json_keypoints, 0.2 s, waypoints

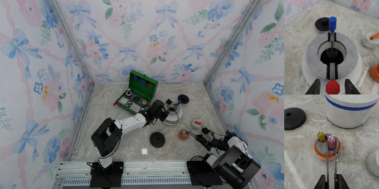R 165 -295 87, 51 61 -61, 77 -64 0, 20. L 328 -89 166, 48 -67 -56, -81 -59 0, 39. Camera -94 95 902, 61 -2 -79, -1 -100 1
{"right": {"points": [103.7, -367.9, 160.2, 149.4, -282.2, 86.9, 180.1, -307.9, 87.0]}, "left": {"points": [269.5, -8.9, 234.1, 303.7, -106.5, 166.5, 351.5, -71.9, 166.4]}}

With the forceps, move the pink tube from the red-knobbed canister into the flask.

{"right": {"points": [103.1, -366.9, 151.8, 150.5, -282.7, 78.3, 178.9, -306.5, 78.7]}, "left": {"points": [257.1, 7.6, 261.4, 289.6, -88.5, 190.7, 337.7, -53.5, 190.4]}}
